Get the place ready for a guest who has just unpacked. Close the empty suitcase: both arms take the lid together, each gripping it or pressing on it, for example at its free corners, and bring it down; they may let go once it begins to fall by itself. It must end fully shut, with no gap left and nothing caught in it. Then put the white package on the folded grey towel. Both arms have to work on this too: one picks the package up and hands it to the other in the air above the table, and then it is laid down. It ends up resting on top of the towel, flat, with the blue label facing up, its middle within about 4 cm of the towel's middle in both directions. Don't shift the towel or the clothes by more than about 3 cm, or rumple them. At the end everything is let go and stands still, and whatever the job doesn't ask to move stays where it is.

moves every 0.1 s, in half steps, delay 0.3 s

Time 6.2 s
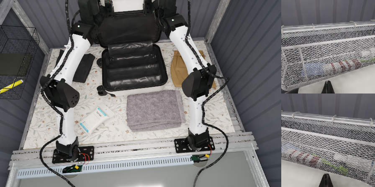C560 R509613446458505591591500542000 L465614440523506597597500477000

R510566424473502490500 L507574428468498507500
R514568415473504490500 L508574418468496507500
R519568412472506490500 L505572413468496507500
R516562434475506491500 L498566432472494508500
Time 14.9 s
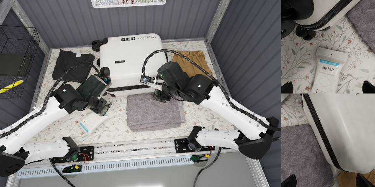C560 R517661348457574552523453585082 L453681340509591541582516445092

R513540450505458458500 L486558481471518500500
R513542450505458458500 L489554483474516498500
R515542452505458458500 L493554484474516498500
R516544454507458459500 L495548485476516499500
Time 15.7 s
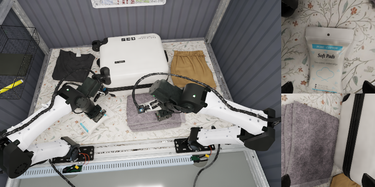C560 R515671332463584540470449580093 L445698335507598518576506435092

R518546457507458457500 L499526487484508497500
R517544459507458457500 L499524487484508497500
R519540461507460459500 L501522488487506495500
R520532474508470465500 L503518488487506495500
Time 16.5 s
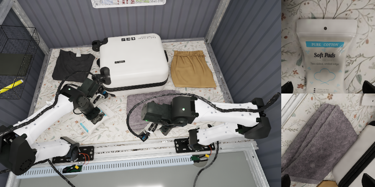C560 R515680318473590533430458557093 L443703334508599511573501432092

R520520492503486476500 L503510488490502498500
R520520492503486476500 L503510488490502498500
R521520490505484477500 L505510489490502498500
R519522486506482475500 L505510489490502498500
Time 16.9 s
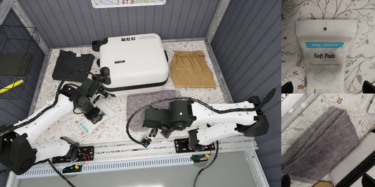C560 R515682315475591533422461549093 L443704334509599511573501431092

R521520490505484477500 L505510489490502498500
R521518496503490478500 L503508488490502498500
R522514503502494480500 L503508488490502498500
R522512503502496482500 L503508488491502496500
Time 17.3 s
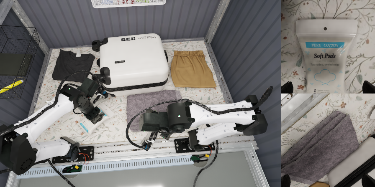C560 R514684312476592532418463544093 L443704334509599510573501431092

R522512503502496482500 L503506488493502496500
R522510503501496484500 L502506490492502498500
R520510502501496484500 L502504490492502498500
R520510502501496484500 L502504492492502498500
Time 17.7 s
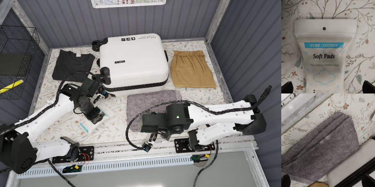C560 R514684312477592532417464543093 L443704334509599509572500431092

R520510502501496484500 L502502492495502497500
R520510502501496484500 L502502492495502497500
R520510502501496484500 L502502492495502497500
R518508502503498486500 L502502492495502497500
R514506501502498490500 L502502492495502497500
R508502502 L502502492495502497500
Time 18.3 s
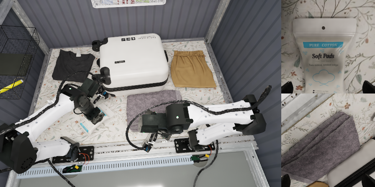C560 R516685312480592532415467542093 L443705334509599509572500431092

R504500501 L502502492495500497500
L502502492
L501502494
L499502494
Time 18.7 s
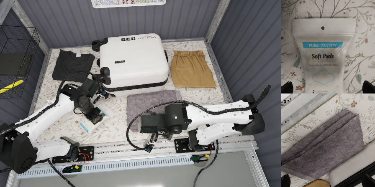C560 R517686312482593533414469541093 L443705334510599508572499430092

L499502494
L500516502
L499530512
L500550518496498501500
L501556523
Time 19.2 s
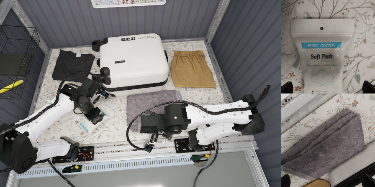C560 R517686313483593533414470541093 L444705334510599508572498430092

L506540522
L506534520505498497500
L507530516505498497500
L504532509
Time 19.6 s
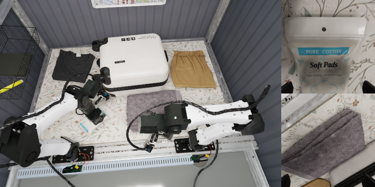C560 R517686313483593533414470541093 L443713335508600504573497431092

L502528509
L504518509
L503516507
L501518504
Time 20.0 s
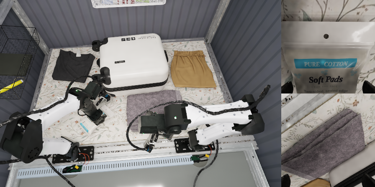C560 R517686313483593533414470541093 L443718336509599506573497431092

L502522502
L500522502
L502518502
L502512502
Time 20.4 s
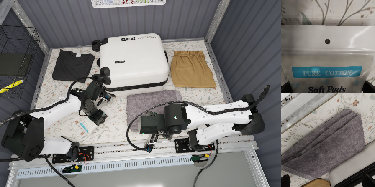C560 R517686313483593533414470541093 L443720337509599507573498432092

L502506502
hold
hold
L500504498
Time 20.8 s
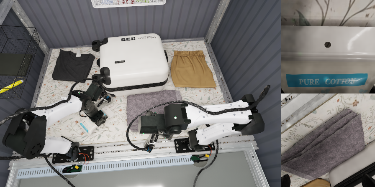C560 R517686313483593533414470541093 L444722337510599507573498432092

L498504498
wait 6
L500500500498500500493
L500500500500500500493
L502500500500500500486
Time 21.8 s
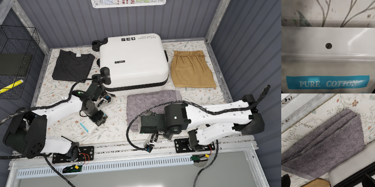C560 R517686313483593533414470541093 L443722337509599507573498432092

L502500500500500500486
L500498500500500500486
L500500500500500500486
L500498500500500500493
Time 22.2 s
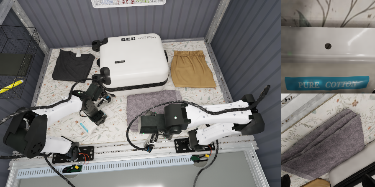C560 R517686313483593533414470541093 L443723337510599506573497432081

L500500500500500500493
L502478490500500500493
L504456482
R496500499501494496500 L516434475498494500490
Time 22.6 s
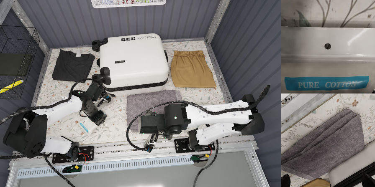C560 R517686313483593533414470541093 L443723337510599506573497432081

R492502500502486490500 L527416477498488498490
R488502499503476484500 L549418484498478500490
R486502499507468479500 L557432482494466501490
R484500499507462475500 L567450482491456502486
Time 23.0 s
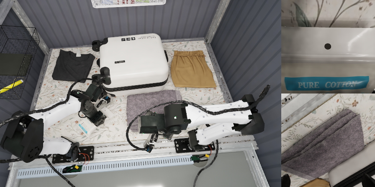C560 R516685312484593533413471539093 L445717334510599505574496433081

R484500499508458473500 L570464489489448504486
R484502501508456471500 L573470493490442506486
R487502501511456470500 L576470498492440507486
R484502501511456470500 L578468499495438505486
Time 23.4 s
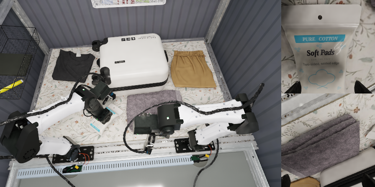C560 R512686312488593533405479523093 L457709332510599502582493444065

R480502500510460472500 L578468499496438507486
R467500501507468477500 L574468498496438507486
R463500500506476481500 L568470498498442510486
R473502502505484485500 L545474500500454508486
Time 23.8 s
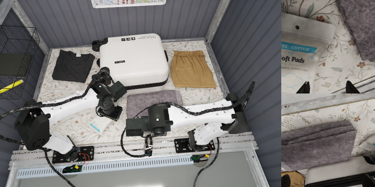C560 R508686311492593535400491502093 L471706331508600499594492466043

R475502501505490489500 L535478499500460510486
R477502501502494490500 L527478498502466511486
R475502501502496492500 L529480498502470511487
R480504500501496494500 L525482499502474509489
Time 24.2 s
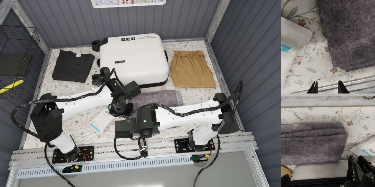C560 R501686311494593536400497492093 L482704330507600498599493489022

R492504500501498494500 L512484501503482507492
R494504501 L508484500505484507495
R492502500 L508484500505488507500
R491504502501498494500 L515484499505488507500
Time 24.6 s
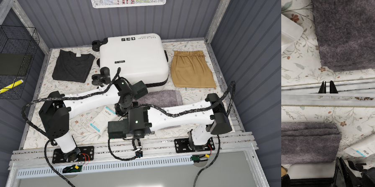C560 R496686310495593536400498491093 L487703330506600498600494501001

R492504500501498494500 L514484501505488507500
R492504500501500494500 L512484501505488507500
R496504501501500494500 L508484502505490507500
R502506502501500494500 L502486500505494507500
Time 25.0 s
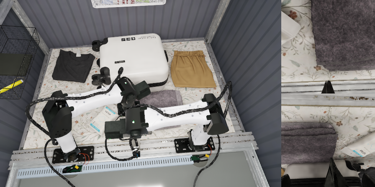C560 R493686310494593536400497490093 L490702330505600498600495508000

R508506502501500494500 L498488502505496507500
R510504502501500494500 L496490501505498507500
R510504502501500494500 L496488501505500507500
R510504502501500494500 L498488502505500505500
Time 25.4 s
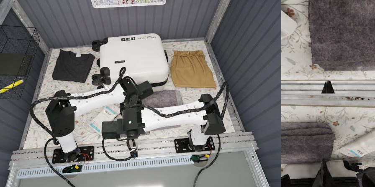C560 R492686310494593536400497490093 L491702330504600498599496511000

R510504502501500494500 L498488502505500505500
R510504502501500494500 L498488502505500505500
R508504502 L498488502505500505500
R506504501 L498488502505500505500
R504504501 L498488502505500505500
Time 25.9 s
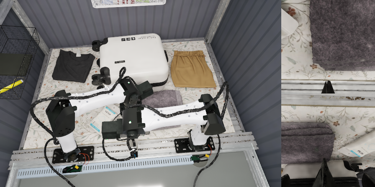C560 R492686310495593536400498490093 L491702330504600498599496511000

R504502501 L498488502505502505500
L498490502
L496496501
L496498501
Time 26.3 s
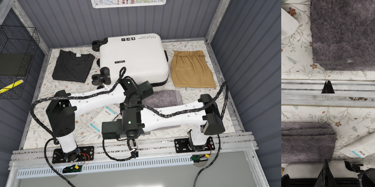C560 R492686310496593536400499490093 L491701330503600499599497511000

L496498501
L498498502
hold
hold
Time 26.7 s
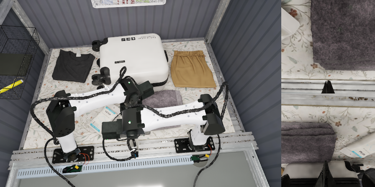C560 R493686310496593537400500490093 L491701330502600500599498511000

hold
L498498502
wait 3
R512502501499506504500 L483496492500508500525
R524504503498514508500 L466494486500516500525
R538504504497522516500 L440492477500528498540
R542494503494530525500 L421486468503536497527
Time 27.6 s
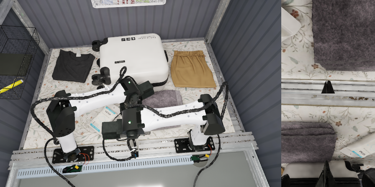C560 R493686310496593537400500490093 L491701330502600500599498511008

R542490503493536533500 L412480471506544493540
R540492505492540535500 L413482477506548491540
R524496503492532529500 L435492488505538495531
R524500501492532527500 L436502494505540497512
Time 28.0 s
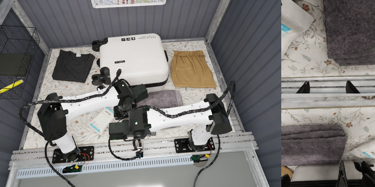C560 R501688311497593537400496500093 L480700325501600499600499496062

R530502504492536529500 L426512494502544498500
R522502503493530525500 L437512497502534498500
R522496503490530527500 L437510507505538495500
R518496502490530527500 L442516514505542495500
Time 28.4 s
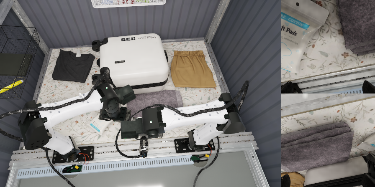C560 R509688311492593536402486515093 L467699323502600500597498477092

R518502502491528523500 L442520514505536497500
R513500499491524521500 L450518514505536495500
R507500497490522518500 L463516512505536495500
R506502499490520518500 L463516512505532495500
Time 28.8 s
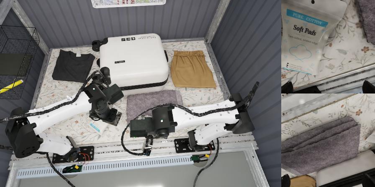C560 R514688312489593536406478526093 L458701325503600501593498463092

R504500499490518516500 L469514510505528495500
R498500498493514515500 L482512506505522495500
R495500495493512515500 L487510505503520495500
R497502495491510512500 L487510505503516495500
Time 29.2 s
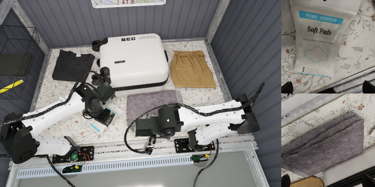C560 R516688313487593536409475532093 L452703327503600501588498453092

R497500495493510513500 L484510507503514495500
R497498495493510515500 L483510504504514493500
R497500495493510513500 L485510503506514493500
R497500495491510512500 L485510503505514495500
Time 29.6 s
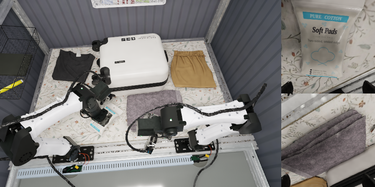C560 R517688313487593536410474535093 L449704328503600501585498447092

R493500496491508512500 L493508503503510495500
R493500496494506511500 L498506502503508495500
R491500496494506511500 L500506500503504495500
R491500496494506511500 L500506500503504495500
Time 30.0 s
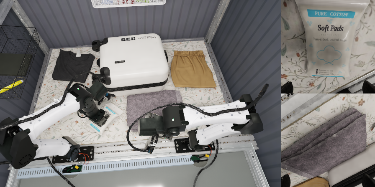C560 R518688313486592535411472537093 L447704328503600502582499442092

R491500496494506511500 L500506500503502495500
R491500496494506511500 L500506500503502495500
R489500495494504511500 L500506500503502495500
R489500495494504511500 L500506500503502495500
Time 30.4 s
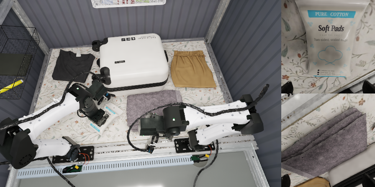C560 R518688313486593535412472538093 L447704329503600502581499441092

R489500495494504511500 L500506498503502495500
R489498495494504511500 L500506498
R489498495494504509500 L500506498501500494500
R489498495494504509500 L500506500501500494500
R491500496494504507500 L500506500501500494500
R491500496494504507500 L500506498503502495500
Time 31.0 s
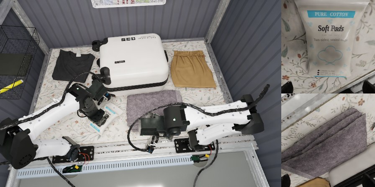C560 R518688313485592535412471538093 L447704328503600502581499441092

R491500496494504507500 L502506498503502495500
R491500496494504507500 L502506498503502495500
R492500498494504507500 L506520499501502494500
R492500498494504507500 L510536502501502494500
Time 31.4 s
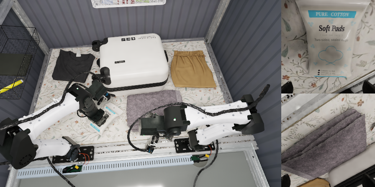C560 R518688313485593534412471538093 L446704329503600502581499441092

R492500498496504507500 L512556503
R493498496497504505500 L514564503
R493498496497504505500 L513550505503500495500
R493498496497504505500 L515542507506500493500
R492498498497504505500 L514538509506500491500
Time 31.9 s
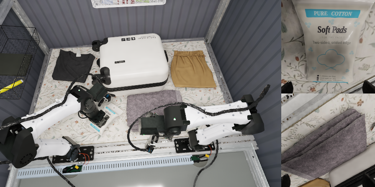C560 R518688313485593534413471539093 L446711328502600501581499441092

R492498498497504505500 L509540504504500493500
R492498498497502505500 L508536502503500495500
R493498496497502505500 L507526504503500495500
R493498496497502505500 L507524504503500495500
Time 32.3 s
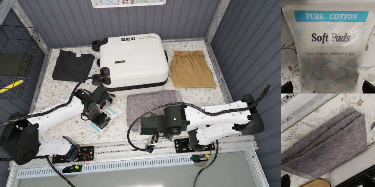C560 R518688313485593534413471539093 L447716329503600502581499441092

R493498496497502505500 L506526501
R492498498497502505500 L505528497
R492498498497502505500 L503528497
R493498496497502505500 L505522497
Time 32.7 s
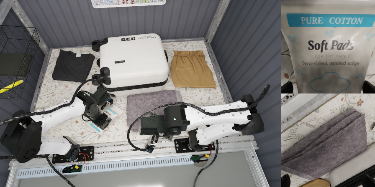C560 R518688313485593534413471539093 L448719329504600503580499441092

R493498496497502505500 L504518499
R493498496497502505500 L504512499
R493498496497502505500 L503512497
R493498496497502505500 L501510494
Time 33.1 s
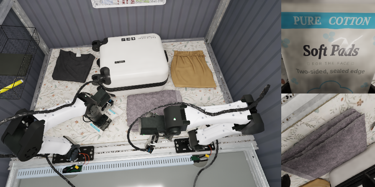C560 R518688313485593534413471539093 L448721330504600503580499440092

R493498496497502505500 L501512494
R493498496497502505500 L501512494
R493498496497502505500 L501510494
R492498498497502505500 L501510494
R494498499497502505500 L499510494
R497498497 L499510494
R497498497 L501510494
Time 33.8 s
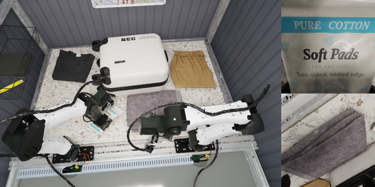C560 R518688313484593534413471540093 L448721330504600504580499440092

L501510494
L501510494
L500514492
L500518490
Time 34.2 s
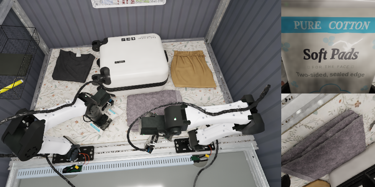C560 R517688312483593533414470540093 L448721330504600504580499440092

L500516492
L503510497
L504506499
L504506499
L503506497
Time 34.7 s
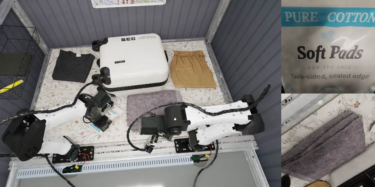C560 R517688312483593533414469540093 L448723329504600503580499440092

L503506497
L503506497
L501506496
L501506496
L501504496
L503504497
